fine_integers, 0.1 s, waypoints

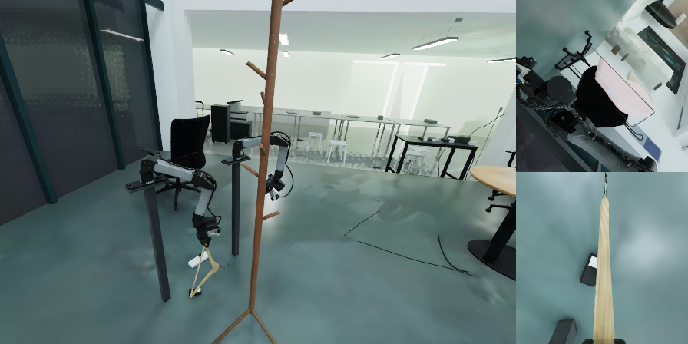R 161 -71 422, 0 21 -98, 98 -18 -3, 12. L 270 298 703, 24 -92 -32, 71 -6 70, 59. Camera 1148 -680 1417, -63 67 -38, 71 70 5
16093,-7062,42171,-22853,-19064,-2053,1183,26998,29813,70340,16766,9161,-3265,5936

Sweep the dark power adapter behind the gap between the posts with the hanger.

16782,-6942,42205,-22842,-18965,-2101,0,26955,29784,70304,16674,9172,-3322,6029
